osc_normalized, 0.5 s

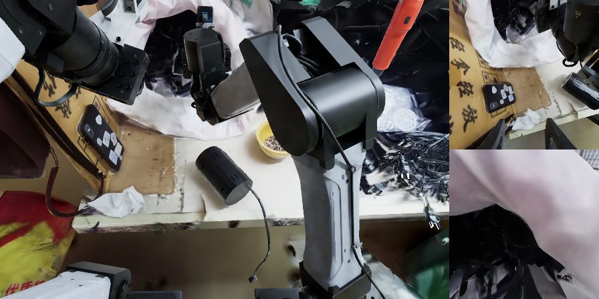R 530 20 170, 99 1 -13, 0 -100 -3, 3. L 266 137 276, 59 -1 -81, -29 -94 -20, 46. Camera -83 -4 552, 62 -2 -78, -2 -100 1

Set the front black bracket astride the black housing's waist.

[-0.036, -0.002, 0.022, 0.014, 0.045, 0.017, 1.00, 0.000, 0.000, 0.000, 0.000, 0.000, 0.000, 0.04]
